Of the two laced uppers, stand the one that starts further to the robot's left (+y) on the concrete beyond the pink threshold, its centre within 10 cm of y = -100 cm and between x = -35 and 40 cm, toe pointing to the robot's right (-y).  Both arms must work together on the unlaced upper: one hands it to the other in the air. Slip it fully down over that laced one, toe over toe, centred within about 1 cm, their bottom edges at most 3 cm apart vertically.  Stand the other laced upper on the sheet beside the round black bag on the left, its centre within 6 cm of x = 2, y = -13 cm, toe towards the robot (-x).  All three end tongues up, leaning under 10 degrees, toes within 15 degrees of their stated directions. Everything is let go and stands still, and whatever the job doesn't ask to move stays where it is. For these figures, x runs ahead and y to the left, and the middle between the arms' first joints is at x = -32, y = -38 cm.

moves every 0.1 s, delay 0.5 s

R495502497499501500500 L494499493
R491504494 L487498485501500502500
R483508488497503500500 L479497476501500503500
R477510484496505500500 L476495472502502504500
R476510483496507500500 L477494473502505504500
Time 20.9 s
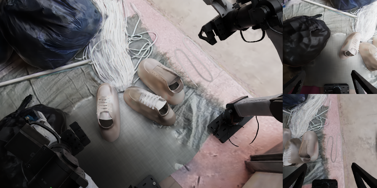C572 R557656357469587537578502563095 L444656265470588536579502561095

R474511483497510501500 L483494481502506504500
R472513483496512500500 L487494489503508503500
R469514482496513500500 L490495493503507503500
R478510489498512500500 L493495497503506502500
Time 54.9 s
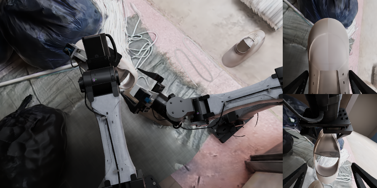C572 R490664313422507562556464575094 L467664328479581554555464576082

R489502505500497501500
R489501505
R490501505
R492502503
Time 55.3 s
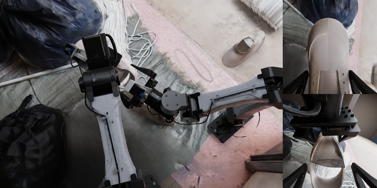C572 R485666317420502560556466576094 L467664328479581554555464576082

R493503503
R492502503
R493502503
R495503502
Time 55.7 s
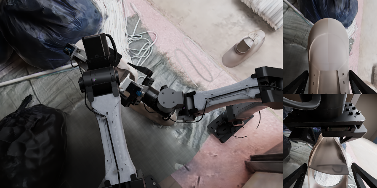C572 R482666319420501559555466576094 L467664328479581554555464576082

R497503501500498500494
R497503500500498500494
R497503500500498499488
R498503500500498499488
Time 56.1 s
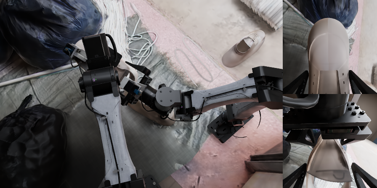C572 R480666320419501559555466576094 L467664328479581554555464576082

R499502500500499499488
R500502501500499499488
R500502501500500499494
R500502501500500499494
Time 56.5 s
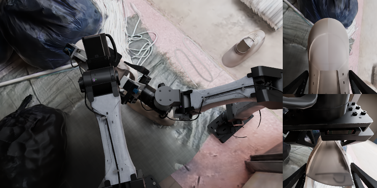C572 R480666320419501558555466577086 L467664328479581554555464576082

R500502501500500499494
R500502501500500499504
R500502500
hold
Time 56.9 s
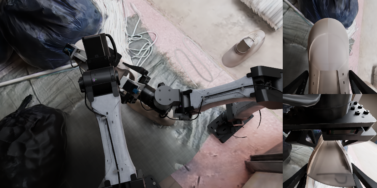C572 R479666320418501557554466577083 L466664328478581554554464576082

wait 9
L500500499499500501514
L500500499499500501513
L500500499500500500509
R500494500500500503500 L499502499
R501491500500500505500 L498492494
R501491500500500505500 L497481490
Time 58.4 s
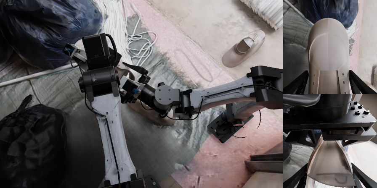C572 R479666320418501557554466577083 L466664328478581554554464576084

R504492508499502505500 L495471487
R506494516498505503500 L493469485
R512497529497508502500 L496487487496500500500
R517499536495511501500 L500504490493502500500
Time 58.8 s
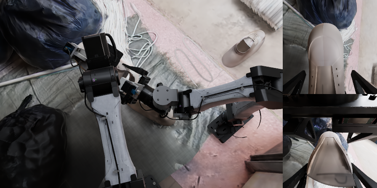C572 R479669320418505557552463577083 L467663328478581555556464575094

R518499535494510501500 L502515493492503500500
R521498535493511501500 L503515496492505501500
R524496535493512502500 L504513497493507503500
R526496537493513503500 L506513498493509504500
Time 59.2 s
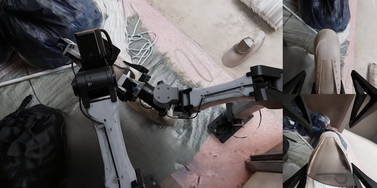C572 R480668323420503560555465576083 L465651326477578559556461573094

R522496529494511502500 L505511499495508503500
R524496528494511502500 L507513498494510503500
R526496529494512503500 L509514497493512504500
R531494534494513503500 L510514496492514505500
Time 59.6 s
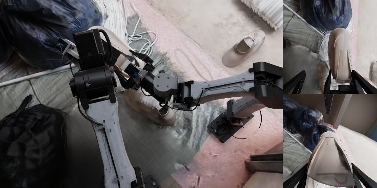C572 R484669335427506568563467571083 L466652323478580555559466573094

R526494527495512503500 L509512497494511505500
R528494525495512503500 L509512496494512505500
R530495525495512504500 L510513495493512505500
R535494529495514504500 L510509495494514506500
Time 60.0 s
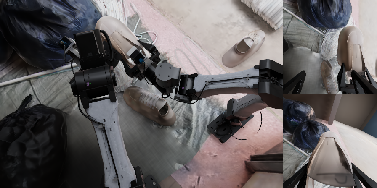C572 R490670346435510575570471565083 L467653323480582554566471569094

R531493525496512504500 L509507495495511505500
R532495522495512504500 L509509494495512505500
R534496521495512504500 L509509493495513505500
R539496525495514504500 L510509493494514506500
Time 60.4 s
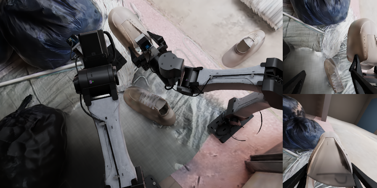C572 R498671356444513582578474557083 L469656323482584551576479562094

R534496520496512503500 L509503494497512505500
R534498517496513503500 L510502493497512505500
R537499516495513503500 L510504492496513505500
R543498520495515504500 L511504491496515505500
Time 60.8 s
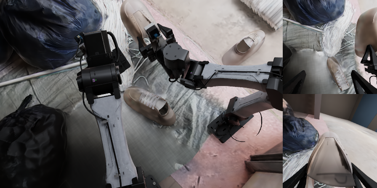C572 R507670364454516588585478548083 L471659322484586549584486553094

R538496516496513504500 L509502492497512504500
R537497513497513504500 L510503491497512504500
R539498512496514504500 L510503491496513505500
R545498514496515504500 L512504491496515505500
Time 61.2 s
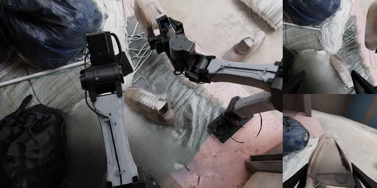C572 R516670372465518592591481538083 L473661322485587547590493542094

R540498511497514503500 L510502492497512504500
R540498509497514503500 L509503491497512504500
R541500507496514504500 L510503491496513504500
R547500509496516504500 L512504490496515505500
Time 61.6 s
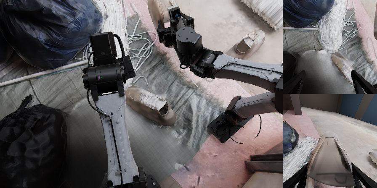C572 R527670379476521595595485527083 L475663321487588545595499530094

R540498506497514504500 L510503491497512503500
R539499504497514504500 L510504491497513503500
R541499503497515504500 L510504491497513504500
R548498503497517504500 L512504491496515504500
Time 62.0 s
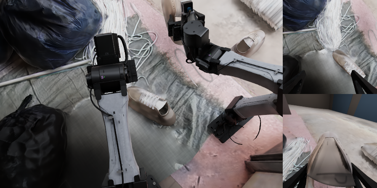C572 R538670384489524596598488515083 L478665321488590543598505518094

R540496502499514503500 L510502492497512503500
R538495500499514503500 L510503491497513504500
R535495499499513504500 L510504491497513504500
R535496498499513504500 L511505491496514504500
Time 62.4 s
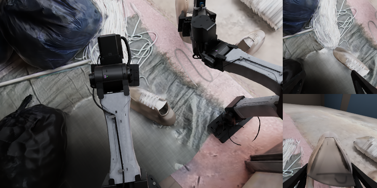C572 R550672387501528596600491502083 L480667320490591541599509504094

R532494498499512503500 L509503492497512503500
R526493497500510503500 L509503491497513503500
R522493497500509502500 L510505491496514503500
R520492497501509502500 L511506490496514503500
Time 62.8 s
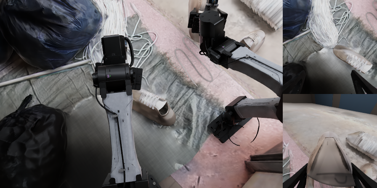C572 R562673389513531594599493489083 L482669319491592539599514490094

R517491497501508502500 L510505491496512502500
R513490496502506502500 L510505491496512502500
R510490496502505501500 L510505491497512502500
R507490496502504501500 L511506491496513502500
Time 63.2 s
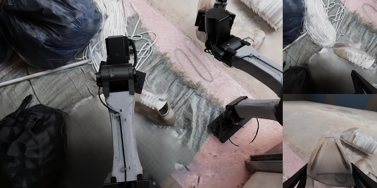C572 R570674390521534592598495480083 L484670318492593537596517477094

R507490496502504501500 L510506491496512502500
R507490496502504501500 L508503492497510501500
R507490496502504501500 L506503492498506500500
R506491497502503501500 L505503493498503499500
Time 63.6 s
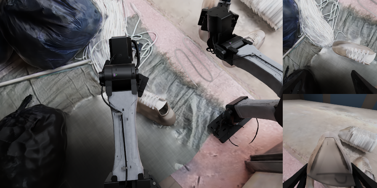C572 R573674390524535591597496476083 L487671317493593535591520464094

R504494498 L505502493
R502498499 L505500494
L505501494
L504500494
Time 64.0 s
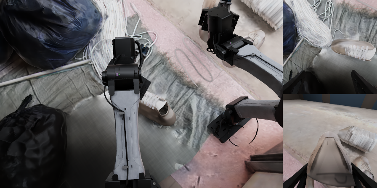C572 R574674390525535590597496474083 L488673317494594533586522454094

L502499495
L501498497
L500499499
L500500500
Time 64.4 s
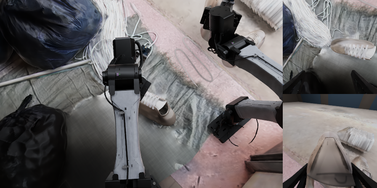C572 R575671389527533590596497472083 L489673316495594532585521452094

hold
hold
R508502499499503500500 L501502500499502501500
R516503497499506501500 L502503500499504502500
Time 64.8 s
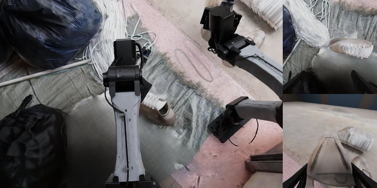C572 R575672389527533590596497472083 L490673315496595532585520451094

R529505494498511502500 L505505499498509503500
R539506491497515502500 L506507498497512504500
R539506490497516502500 L506507498497513504500
R541508489496517502500 L506508498497515504500
R541508489496517503500 L507509497496518505500
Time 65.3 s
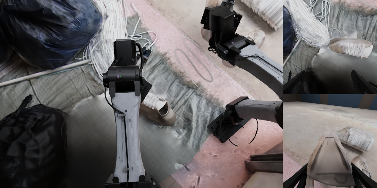C572 R576672389528534590596497471083 L490673315496595532585520451094

R541508489497517503500 L508509497496519505500
R542508488497517503500 L509509497496520505500
R542508487497518503500 L509511497495520505500
R541507488497517503500 L508511497495520504500
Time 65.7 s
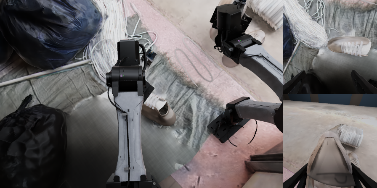C572 R588673388540536584590499457083 L492675314497595530579521443094

R540511488497517502500 L509512497495521504500
R540516488496517502500 L510515496494523505500
R532518490496514501500 L510515497494520504500
R521531493496510501500 L510515497494521504500
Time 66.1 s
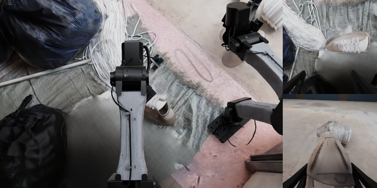C572 R602675385554540574581500441083 L495676313498596528568522430094

R512541495496507501500 L510517497494523504500
R507540496497504500500 L508517498494519504500
R504545496497503500500 L509517498494520504500
R501544498 L510516499494520503500
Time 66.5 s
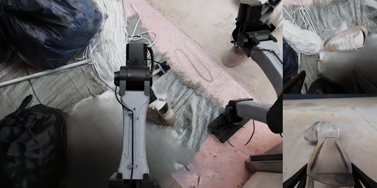C572 R615676382565543563568503427083 L498678312499597525552522417094

R500542499 L509518498493519503500
R499545498 L510520498493521503500
R499544499 L511521497492524504500
R499535499 L510518498493520503500
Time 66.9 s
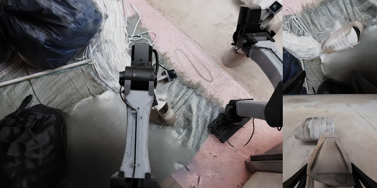C572 R620685381569546557563501423083 L501680311500597523535521409094

R499533498 L511518498493522503500
R499528499503501499500 L511519496493523503500
R499523498 L508518496493519503500
R498525496 L510519495492521503500
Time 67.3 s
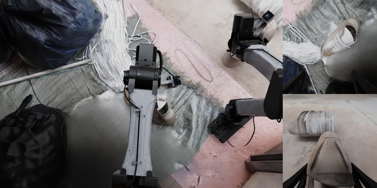C572 R620698380569547555563500422083 L503682310501598520517520403094

R498523496 L510519496492522503500
R498521496 L508518496492519502500
R498520494 L508519495492519502500
R498516494 L508518494492519502500
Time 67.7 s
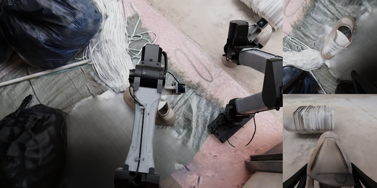C572 R620707381569546555562501422083 L507684309501599517496517402094

R498516494 L509519494492519502500
R497516493 L507516495493514501500
R497516493497499499500 L506516495493513501500
R496515493497499499500 L506516495493513501500
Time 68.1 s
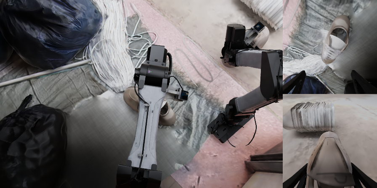C572 R620712381569546556562502421083 L510687309502599514478514403094

R496516493497499500500 L507517494492515502500
R496516493497498500500 L507517494492514501500
R495516493497498500500 L505516494492512501500
R495515493496498500500 L503514495493509501500
